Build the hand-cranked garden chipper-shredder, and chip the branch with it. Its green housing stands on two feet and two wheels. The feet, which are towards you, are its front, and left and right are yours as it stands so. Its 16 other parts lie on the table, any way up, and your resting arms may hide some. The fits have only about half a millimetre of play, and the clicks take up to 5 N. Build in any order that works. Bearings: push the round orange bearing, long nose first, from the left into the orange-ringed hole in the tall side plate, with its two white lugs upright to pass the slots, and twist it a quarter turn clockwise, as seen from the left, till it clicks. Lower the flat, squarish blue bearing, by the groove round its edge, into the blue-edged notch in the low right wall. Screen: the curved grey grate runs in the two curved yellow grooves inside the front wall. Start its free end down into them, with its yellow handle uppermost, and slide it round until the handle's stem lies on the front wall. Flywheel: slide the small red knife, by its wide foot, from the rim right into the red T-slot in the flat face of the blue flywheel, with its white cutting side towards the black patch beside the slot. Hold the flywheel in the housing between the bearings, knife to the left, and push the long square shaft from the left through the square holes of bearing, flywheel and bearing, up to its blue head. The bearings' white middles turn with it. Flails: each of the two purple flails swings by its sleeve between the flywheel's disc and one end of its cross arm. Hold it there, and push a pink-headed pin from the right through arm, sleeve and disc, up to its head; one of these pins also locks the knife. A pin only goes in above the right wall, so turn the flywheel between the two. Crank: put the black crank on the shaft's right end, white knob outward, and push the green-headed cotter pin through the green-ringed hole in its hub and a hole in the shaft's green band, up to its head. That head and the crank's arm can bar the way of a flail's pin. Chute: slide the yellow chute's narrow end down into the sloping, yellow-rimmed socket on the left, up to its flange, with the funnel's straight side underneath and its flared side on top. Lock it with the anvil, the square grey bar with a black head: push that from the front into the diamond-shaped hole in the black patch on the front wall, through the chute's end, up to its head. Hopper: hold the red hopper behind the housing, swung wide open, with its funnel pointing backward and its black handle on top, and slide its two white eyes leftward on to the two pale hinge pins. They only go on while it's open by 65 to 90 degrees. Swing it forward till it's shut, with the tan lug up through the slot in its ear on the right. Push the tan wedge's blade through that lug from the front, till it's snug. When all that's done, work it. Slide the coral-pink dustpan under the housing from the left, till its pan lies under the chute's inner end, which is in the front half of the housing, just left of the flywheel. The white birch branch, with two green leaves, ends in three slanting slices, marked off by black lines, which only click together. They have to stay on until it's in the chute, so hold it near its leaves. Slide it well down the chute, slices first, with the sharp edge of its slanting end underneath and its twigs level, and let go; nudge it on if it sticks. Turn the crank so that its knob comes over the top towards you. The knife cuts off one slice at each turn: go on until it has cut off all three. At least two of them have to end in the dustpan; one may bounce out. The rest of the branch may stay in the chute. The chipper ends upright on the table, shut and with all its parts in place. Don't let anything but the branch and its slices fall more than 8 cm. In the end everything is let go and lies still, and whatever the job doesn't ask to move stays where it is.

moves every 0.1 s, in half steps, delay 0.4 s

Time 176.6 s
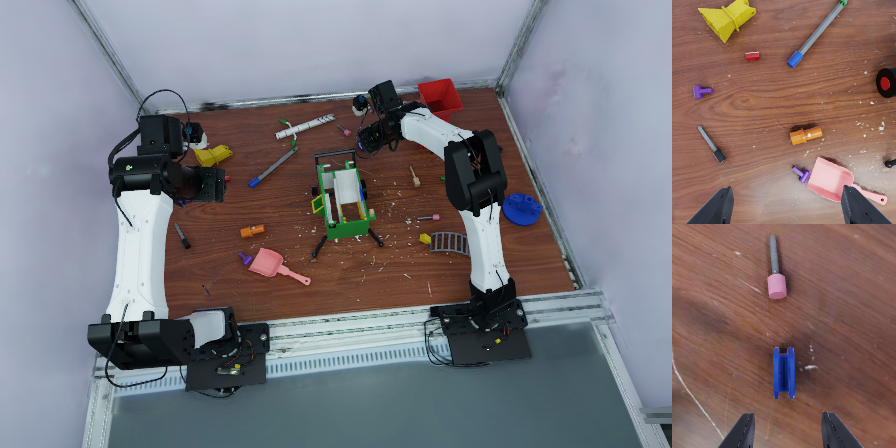C563 R524724432474586543583497556037 L433675363503588548600500494062

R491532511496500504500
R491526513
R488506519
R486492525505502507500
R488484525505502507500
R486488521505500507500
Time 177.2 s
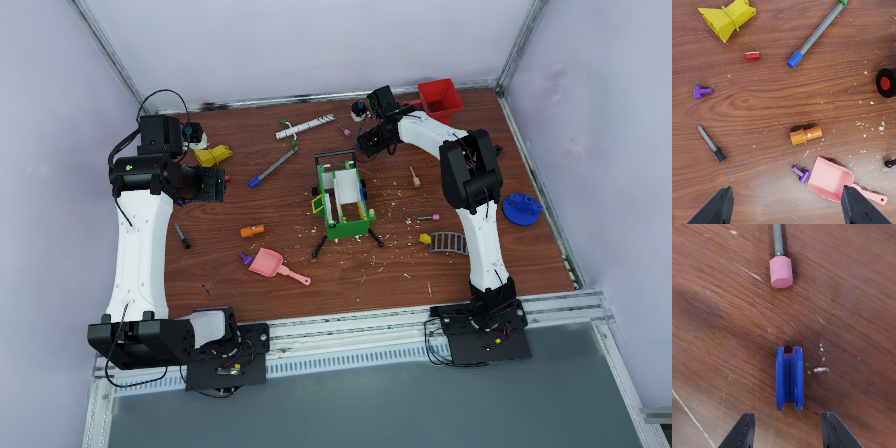C563 R524732431474589539583499556037 L433675363503588548600500494062

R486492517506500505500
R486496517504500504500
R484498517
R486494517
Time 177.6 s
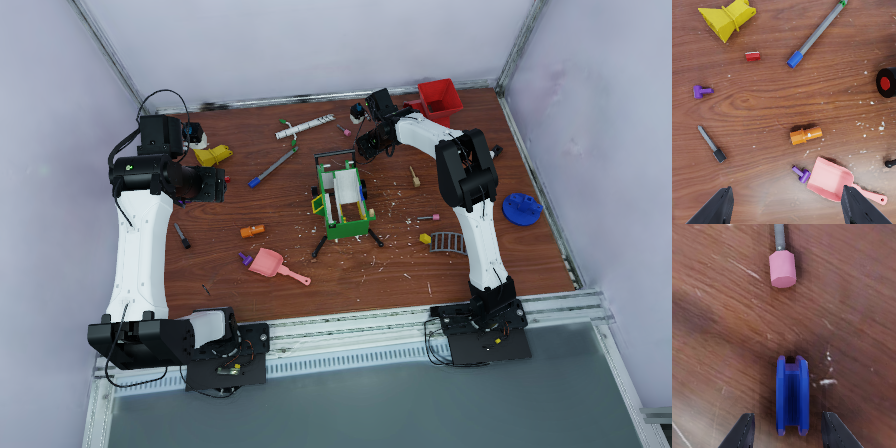C563 R523734433473588539582500557037 L433675363503588548600500494062

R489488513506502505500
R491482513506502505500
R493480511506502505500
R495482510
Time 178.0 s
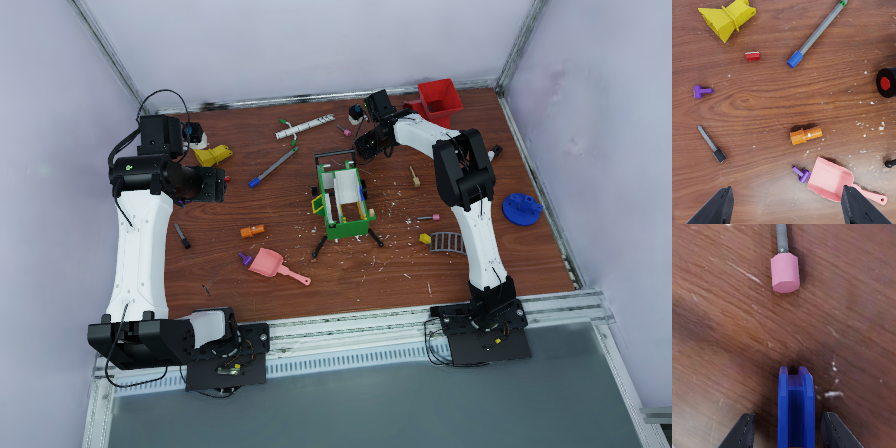C563 R522736434473588539582500557037 L433675363503588548600500494062

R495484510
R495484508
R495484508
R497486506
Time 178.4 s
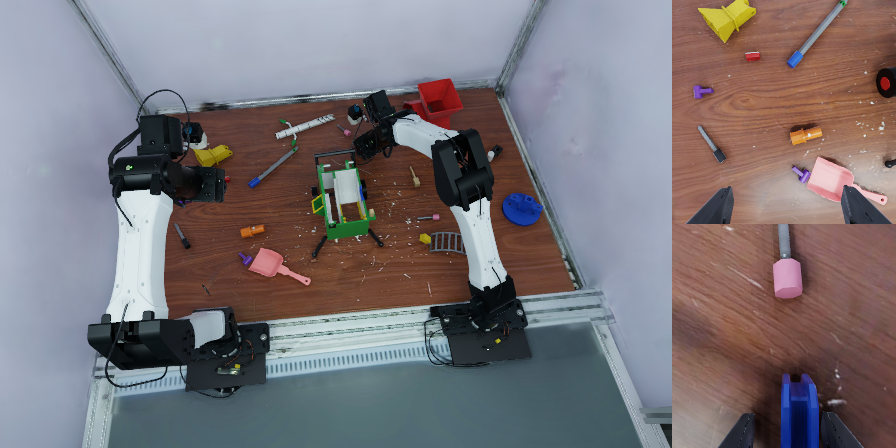C563 R521736434472588540582500557037 L433675363503588548600500494062

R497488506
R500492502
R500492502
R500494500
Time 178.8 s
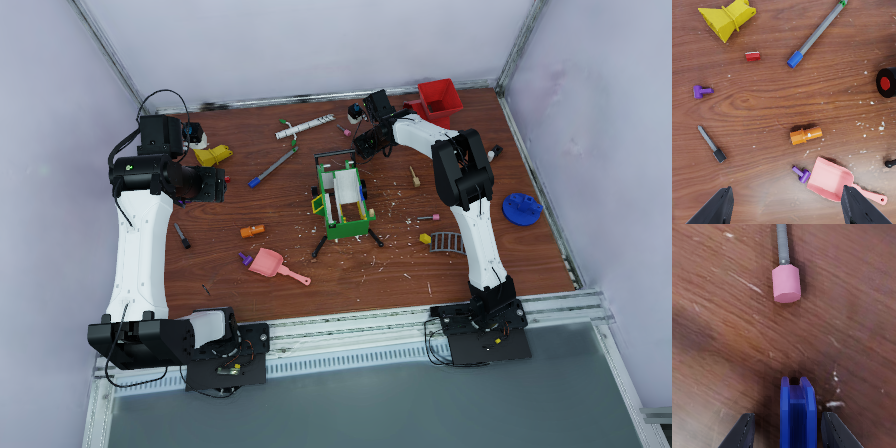C563 R521735435472587540582500557037 L433675363503588548600500494062

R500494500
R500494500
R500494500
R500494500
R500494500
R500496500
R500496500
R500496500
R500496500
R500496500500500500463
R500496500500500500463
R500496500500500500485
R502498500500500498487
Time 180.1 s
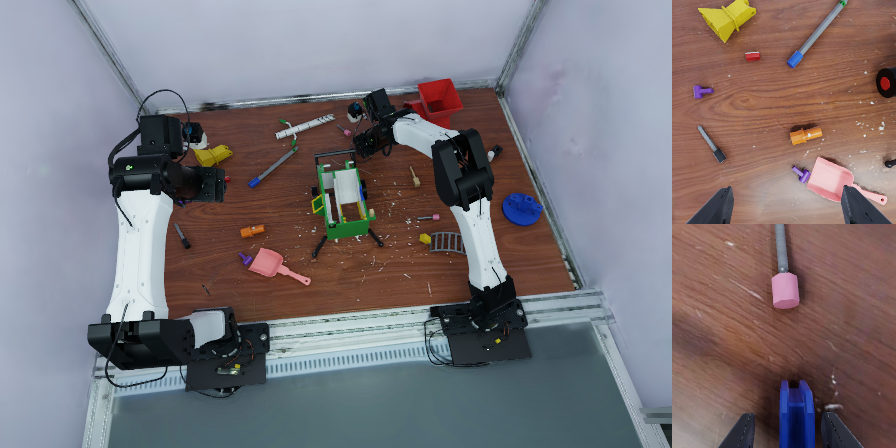C563 R521735435472587541583500556037 L433675363503588548600500494062

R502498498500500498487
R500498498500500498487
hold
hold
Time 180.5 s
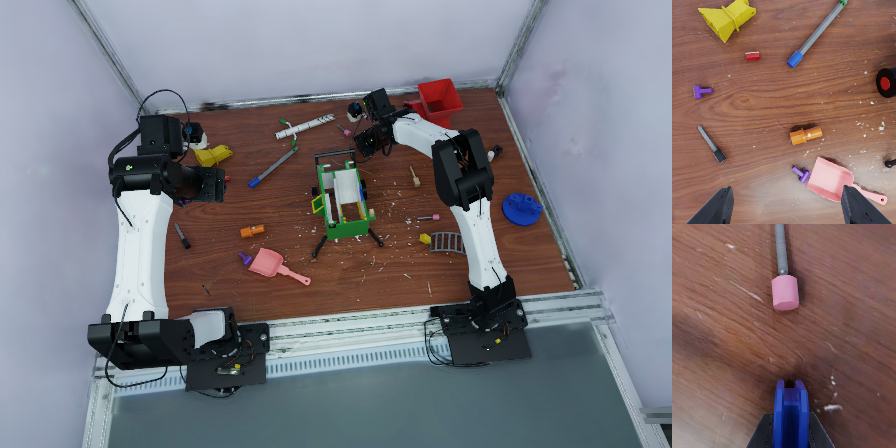C563 R520735435472587541583500557014 L433675363503588548600500494062

hold
hold
R502498502
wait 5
R502474502
R502450502
R501412494500506502490
R502390482500510502490
R504380460498514500490
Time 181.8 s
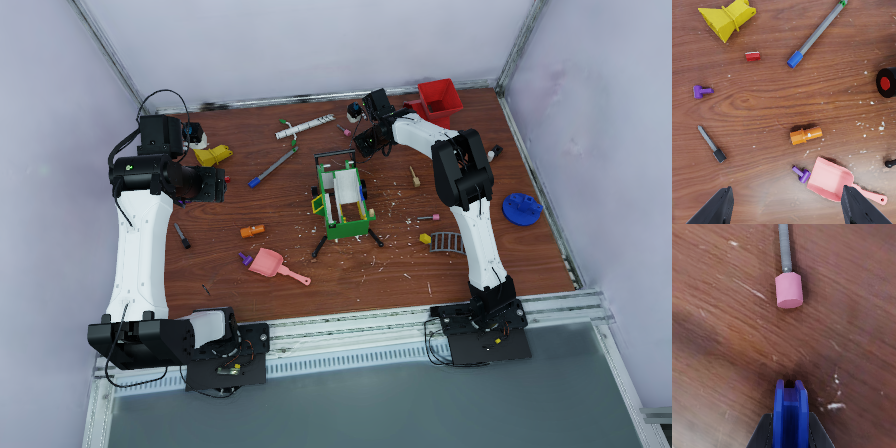C563 R520734435472587540582500557014 L433675363503588548600500494062

R501382442496516500490
R503396424494518499490
R506406414492520497490
R509420404490522497490
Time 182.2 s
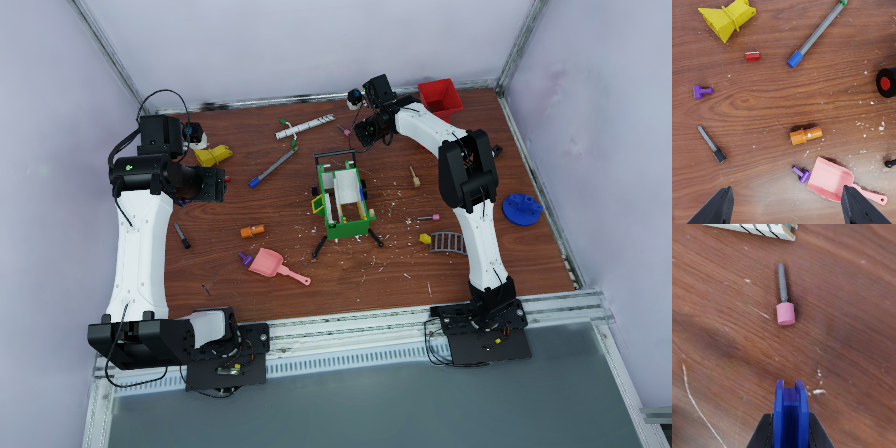C563 R520717435471585544584500554014 L433675363503588548600500494062

R509430398490524497490
R510444390490524497490
R511458382488526495490
R512484389489524493490
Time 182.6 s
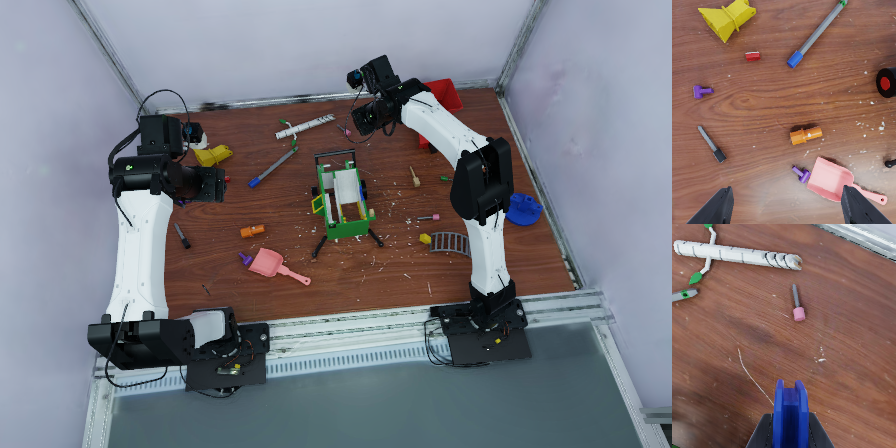C563 R518697425472583548587500550014 L433675363503588548600500494062

R513504401489524493490
R514520411489524493490
R515528445491522493490
R513538447493522493490
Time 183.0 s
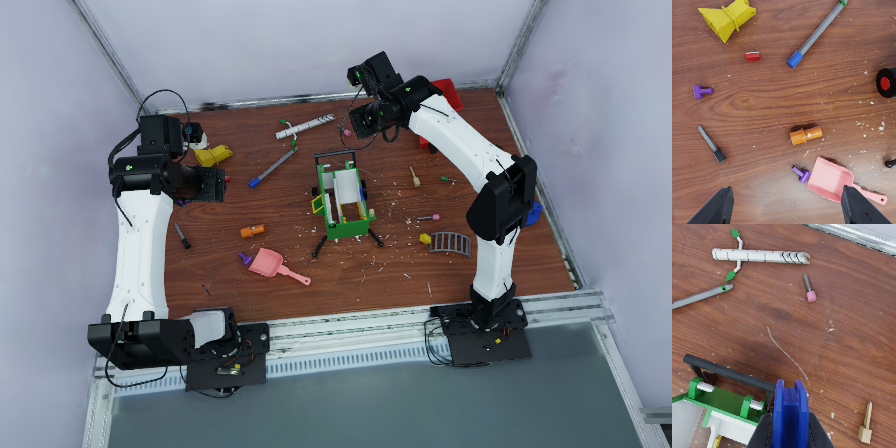C563 R516679405474582551590502543014 L433675363503588548600500494062

R511546441495524493490
R509552426495524493490
R502562434498524498490
R505574450500526500490
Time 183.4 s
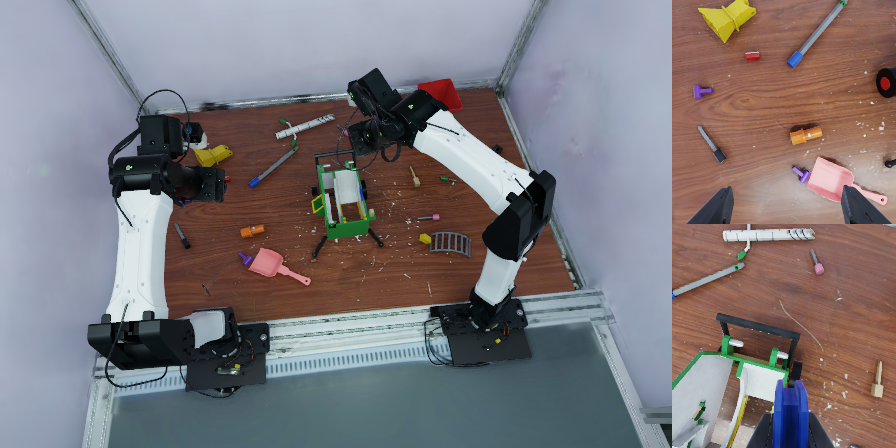C563 R516678392478583551593502536014 L433675363503588548600500494062

R505584466502526498490
R501580486504524500490
R498570502506520501490
R499558512506518503490
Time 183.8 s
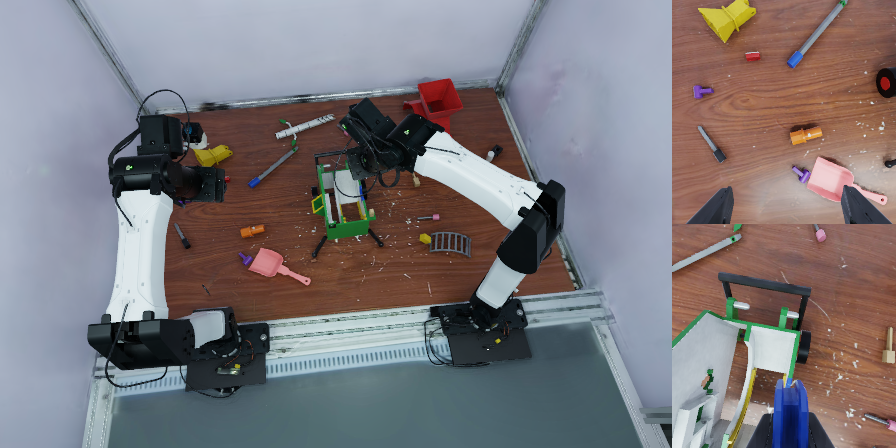C563 R517685379483585549595501530014 L433675363503588548600500494062

R499546512506514503490
R499534512504510500490
R499534508504508498490
R501534508502506498490
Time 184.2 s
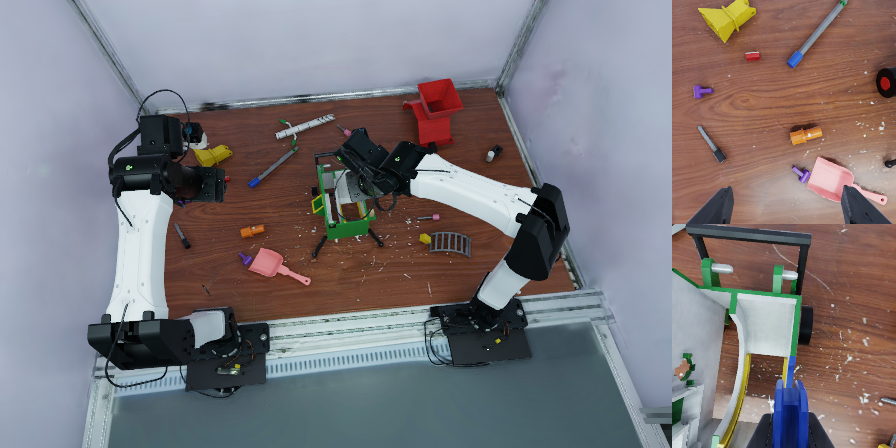C563 R517695375488586550597501523014 L433675363503588548600500494062

R503542506500504496490
R506542505500504496490
R504542504500504496490
R506542505500504496490
